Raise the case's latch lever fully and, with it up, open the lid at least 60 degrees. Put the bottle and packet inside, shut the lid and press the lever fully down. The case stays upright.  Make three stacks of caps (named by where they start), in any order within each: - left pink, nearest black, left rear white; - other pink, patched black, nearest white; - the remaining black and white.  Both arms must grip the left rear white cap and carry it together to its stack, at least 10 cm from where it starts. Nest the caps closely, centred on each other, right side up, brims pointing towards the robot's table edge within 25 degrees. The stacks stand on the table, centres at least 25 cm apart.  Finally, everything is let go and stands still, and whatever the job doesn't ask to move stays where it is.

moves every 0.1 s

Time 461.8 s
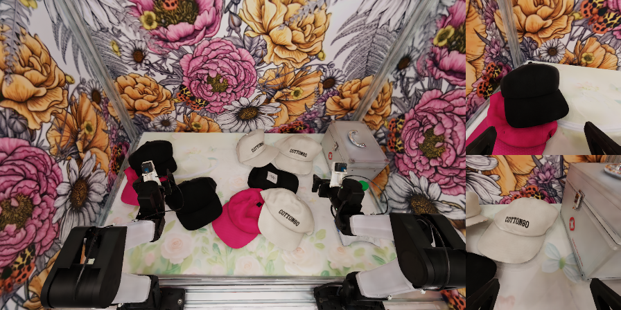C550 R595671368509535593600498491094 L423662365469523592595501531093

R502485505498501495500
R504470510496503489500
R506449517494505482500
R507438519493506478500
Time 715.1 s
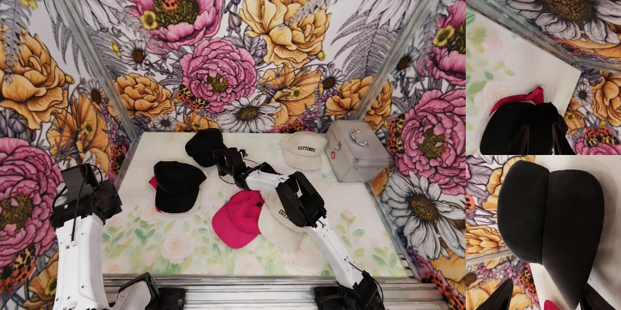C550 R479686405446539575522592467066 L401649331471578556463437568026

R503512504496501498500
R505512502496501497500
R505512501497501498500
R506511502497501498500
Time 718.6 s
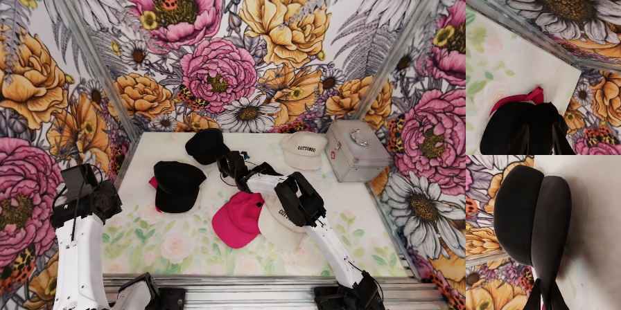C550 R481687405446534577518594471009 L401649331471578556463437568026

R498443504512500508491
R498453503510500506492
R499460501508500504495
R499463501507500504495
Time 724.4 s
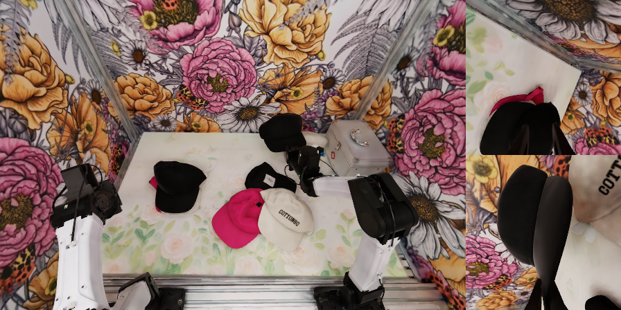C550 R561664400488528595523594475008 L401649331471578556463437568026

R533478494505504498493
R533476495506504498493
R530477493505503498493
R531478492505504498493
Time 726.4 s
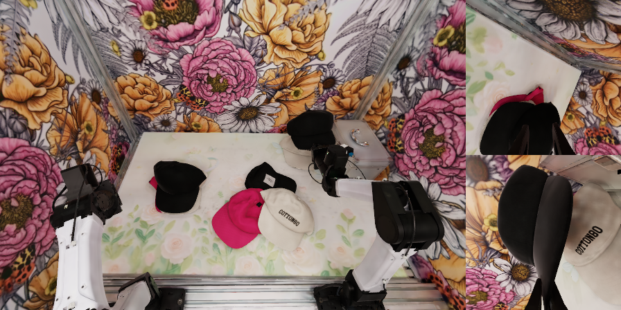C550 R589658398505525597526593474008 L401649331471578556463437568026

R502486496503499500493
R501491498
R500498499
R499502499
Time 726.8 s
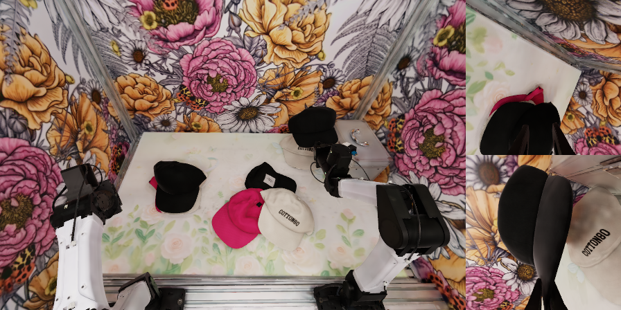C550 R589655398504523597526594477008 L401649331471578556463437568026

R499502500
hold
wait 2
R500514502
R500528504500500498493
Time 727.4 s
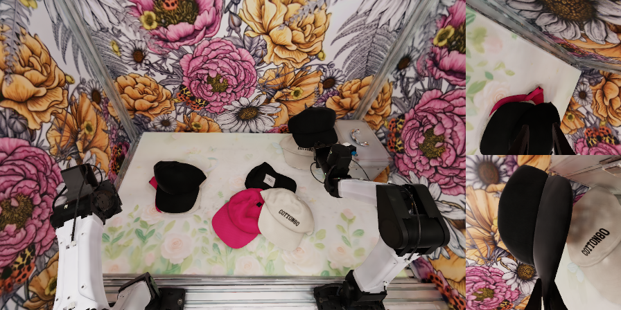C550 R589655398504522598526594478008 L401649331471578556463437568026

R501541506
R501553506498500497493
R501541504498500497493
R501530504
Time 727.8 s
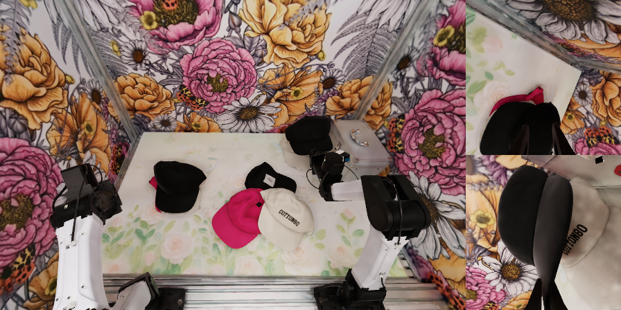C550 R589668399504525597529593475008 L401649331471578556463437568026

R501521504502500498493
R501523504
R501524503
R501523502500500499493
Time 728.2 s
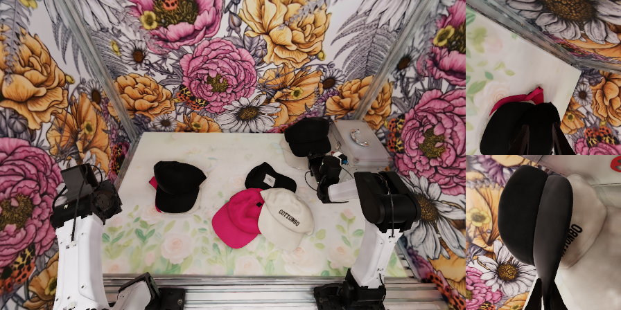C550 R589672400504522597530593477008 L401649331471578556463437568026

R501520501
R501520501
R501518500
R501518499
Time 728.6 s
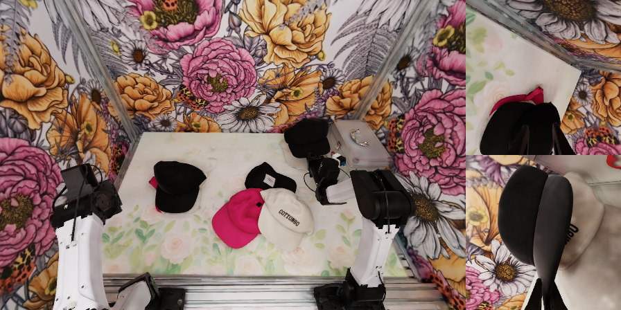C550 R589675400504521598530593479008 L401649331471578556463437568026

R501519499
R501522499
R501524499497500499493
R501521498497500499493
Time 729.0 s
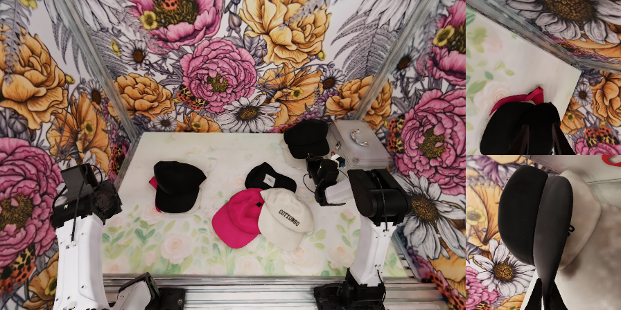C550 R589677400504521598531593479008 L401649331471578556463437568026

R501516498
R501513499
R501514498
R501515498
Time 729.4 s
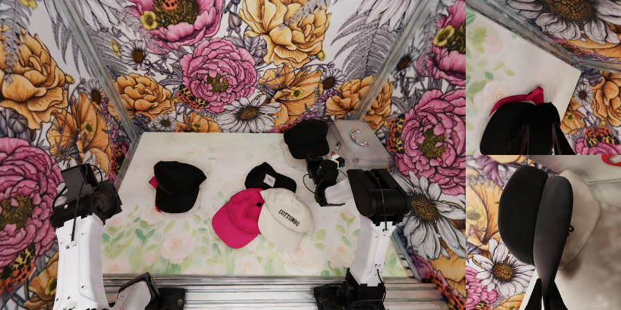C550 R589677401504520598531593480008 L401649331471578556463437568026

R501515498497500500493
R501514498497500500493
R501510499
R501504500
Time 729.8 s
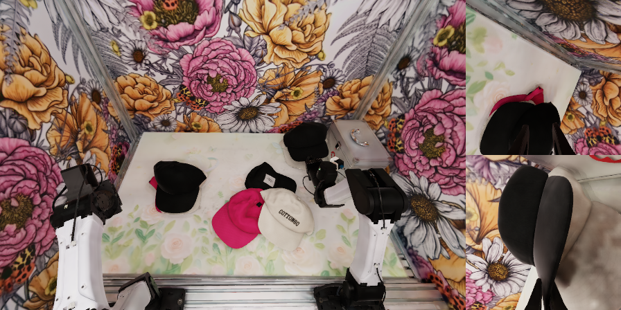C550 R589681400504522597531592477008 L401649331471578556463437568026

hold
hold
hold
R500505499500500500517 L504491506499505503540
R500509498500500500517 L508482513499510507540
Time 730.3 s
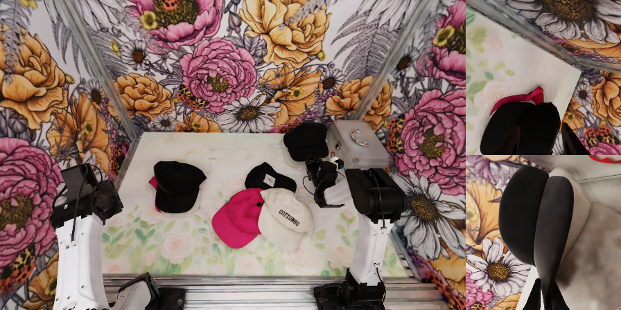C550 R590680400504522597531592478010 L401649331471578556463437569045

R500510486499500500513 L512471520498516511521
R499511474 L513465523498520514500
R499507465 L514465522497521516500
R498496465 L514468520495521516500
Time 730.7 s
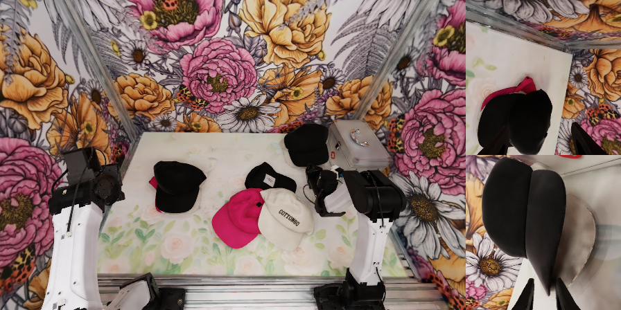C550 R590688391504527596531591473023 L406637340475574562487433573066

R499471472503499499500 L515474518495520516500
R499453478504499497500 L513479515495519515500
R499450485503498496500 L511486511496515513500
R501457483499498494500 L510488510496514513500
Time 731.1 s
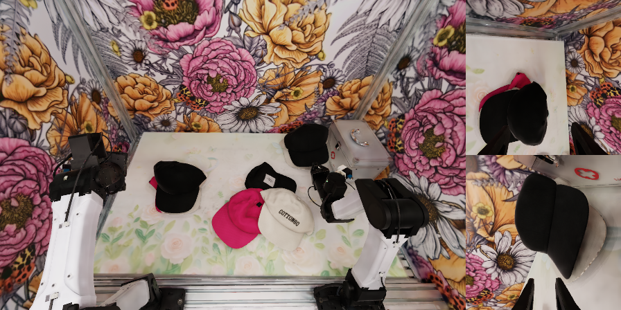C550 R590673385504519598534592481023 L411630346477572565509435575066

R502470479494498493500 L511488510497513512500
R503476476490498493500 L511487511498514512500
R502485480490499494500 L507489509498510510500
R505487479488498491500 L509489510498511511500
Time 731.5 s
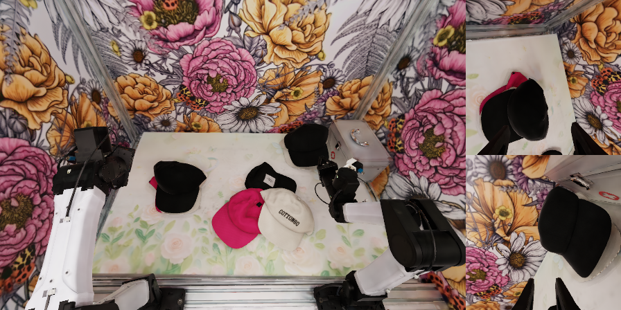C550 R591659380504518598540590482023 L415627349479571567525437574066

R508491475486497487500 L512489511499513512500
R509489474486496486500 L514489512499514512500
R511488473485495482500 L516487514499516514500
R512495474483494479500 L519485517500518517500
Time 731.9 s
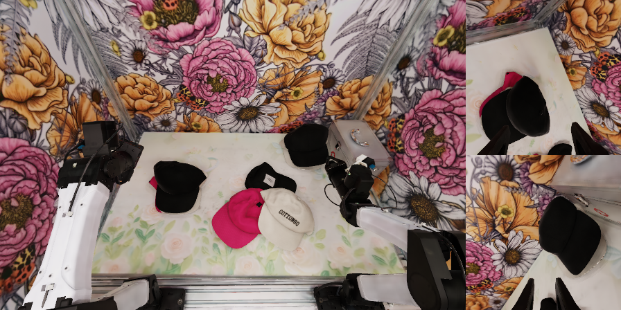C550 R594652374505523597550584478023 L419625352482570569539441570066

R515499476481493476500 L523486518500520518500
R515499477482492475500 L523487517501521519500
R515502478482491474500 L523486518502521519500
R514504478483491474500 L524486518503521520500
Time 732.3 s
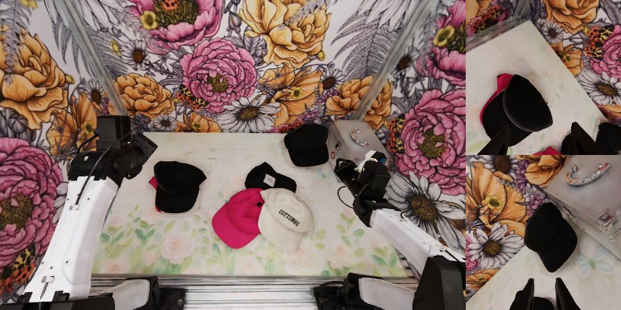C550 R601648368507534594569566471023 L428622356487568572562449560066

R514505479483491474500 L525485518504521520500
R514504480484491474500 L526486517505521520500
R515502481485491474500 L526486515506520520500
R516502481486491475500 L528487515506520520500
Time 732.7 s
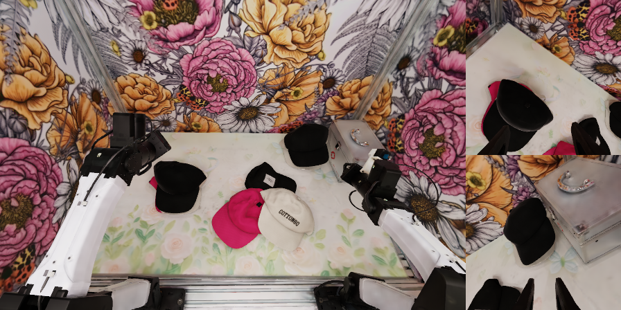C550 R607650363512545588587539469023 L438620360493565576584462540066

R516501481486491475500 L529488514506520520500
R516499481486491475500 L529490513507520520500
R515498482487491474500 L530491511507520520500
R516497482487491474500 L531493510508520520500
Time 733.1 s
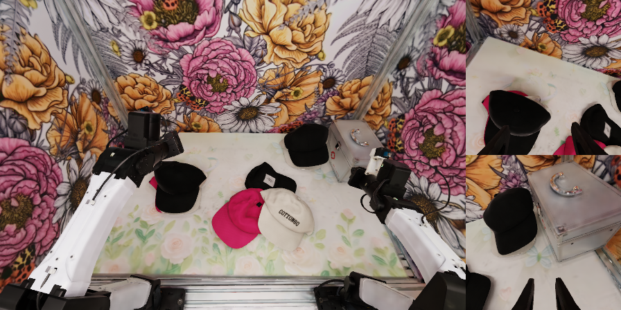C550 R613650360516551584595516472023 L448618363499561579594475521066

R517499485487492475500 L530497508507519519500
R517499488489493477500 L526501507506517517500
R515498491490494481500 L520500506506514515500
R513501496491496485500 L517500506505511512500
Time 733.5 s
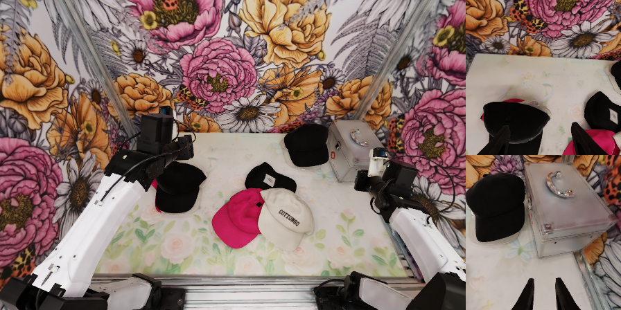C550 R618650357522555581597490480023 L458617364505557582600491500066

R511502500492497488500 L514500505505509510500
R509504502493498490500 L512500505505507508500
R509503501495498492500 L510501504504506507500
R509499502496499492500 L509500504504505506500
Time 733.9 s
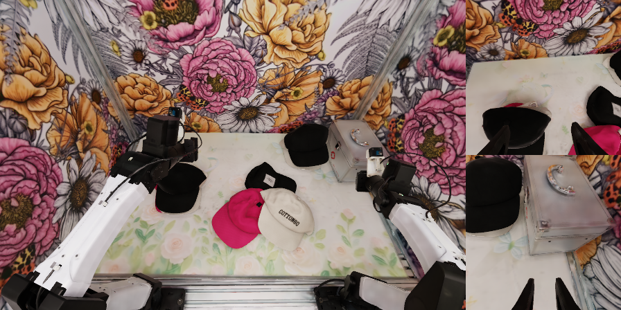C550 R620653358524558578597481484023 L461618364507556582600498493066

R510497503497499493500 L509499504504505506500
R509496505498499493500 L509500503504505506500
R507495503499500494500 L507500503503504505500
R505494502500501496500 L505500503502502503500
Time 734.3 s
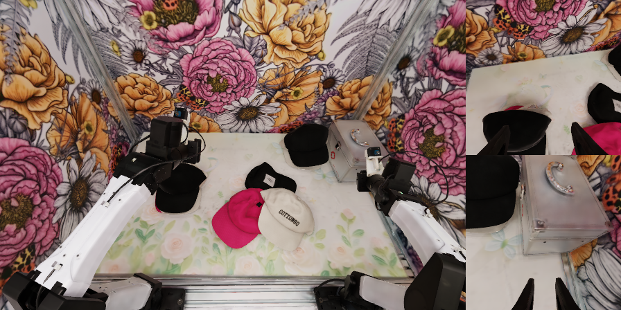C550 R622654359526558577596473487023 L463618364509555583599503487066

R503492500 L503499503
R502494500 L502499504
R501494500 L502499504
R501495499 L502499504
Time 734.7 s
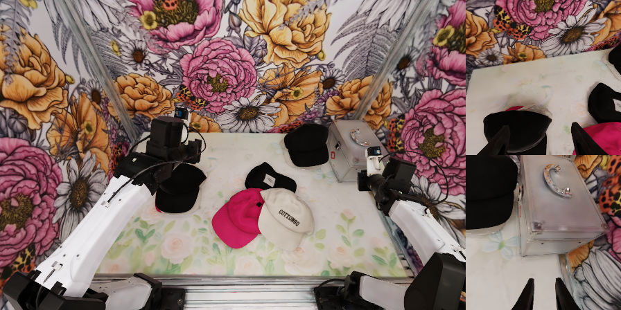C550 R623654359528557577595472486023 L464618364509555583599504487066

R500495499 L502499503
R499497499 L502500503
R499499498 L501500502
R499501498
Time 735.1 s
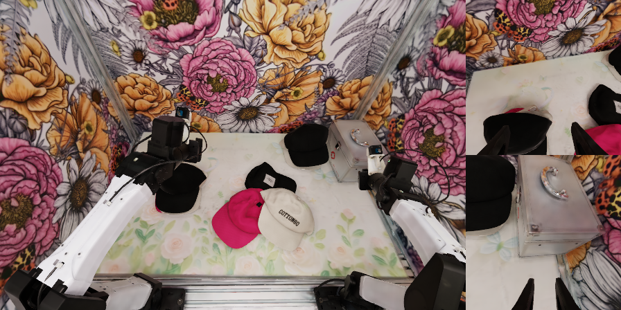C550 R624653359529557577595471486023 L464617365509554584599504487066

R499501498
hold
hold
hold
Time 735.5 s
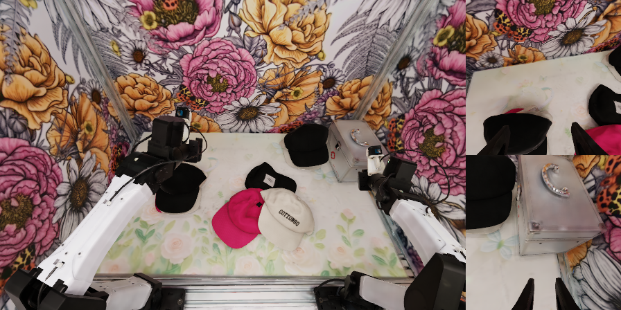C550 R623653359529558577595472486023 L464617365509554584599504487066

hold
hold
hold
hold
R507506512498498496500 L510502498502506505500
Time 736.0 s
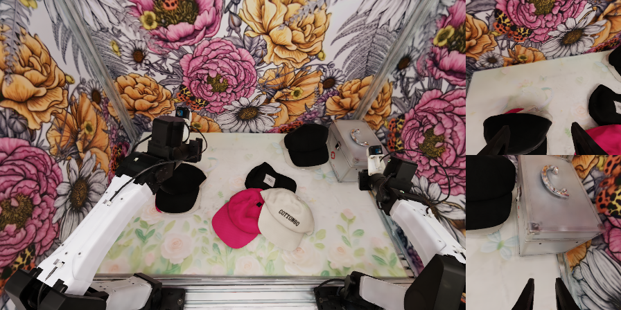C550 R623653359529557577595472486023 L464617365509553584599505486066

R515512523496497491500 L520504496504511509500
R515512525496497490500 L519504496504511509500
R511509517497498492500 L521502495506513511500
R507500508500498494500 L523498494509514513500
